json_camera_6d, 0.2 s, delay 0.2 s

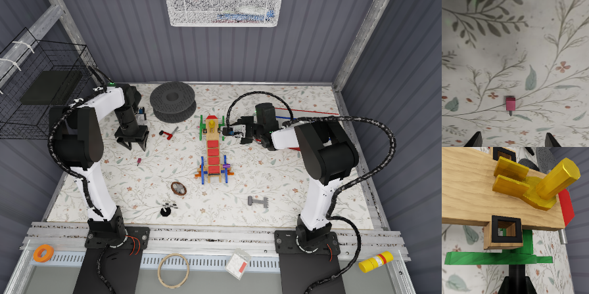R 36 -75 941, -73 -15 67, 2 -98 -20, 13. L -318 3 916, 1 71 71, 99 7 -8, 54. Camera 818, -1 -56 -83
{"right": {"position": [0.036, -0.075, 0.941], "rotation": [-0.684, 0.134, -0.717, 0.019, -0.979, -0.201], "gripper": 0.013}, "left": {"position": [-0.318, 0.003, 0.916], "rotation": [0.104, -0.704, 0.703, 0.995, 0.068, -0.079], "gripper": 0.054}}

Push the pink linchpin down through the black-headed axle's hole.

{"right": {"position": [0.036, -0.075, 0.941], "rotation": [-0.685, 0.133, -0.716, 0.019, -0.979, -0.201], "gripper": 0.000}, "left": {"position": [-0.324, 0.024, 0.921], "rotation": [0.098, -0.657, 0.747, 0.995, 0.073, -0.066], "gripper": 0.055}}
